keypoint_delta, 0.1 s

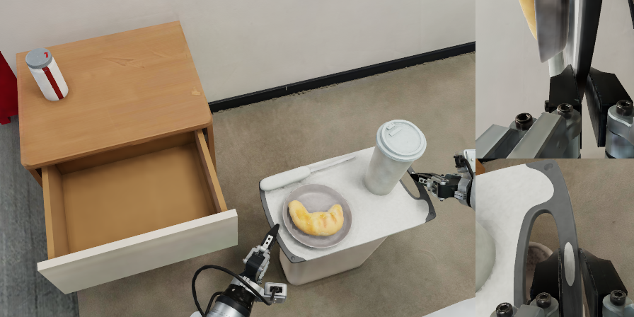R 391 840 492, -40 65 65, 92 26 30, 13. L 79 845 370, 48 1 88, 0 100 -1, 7. Camera 1134, 0 84 54, 100 0 0

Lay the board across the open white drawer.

R492455504511502506487495498 L492454504499492502500505501
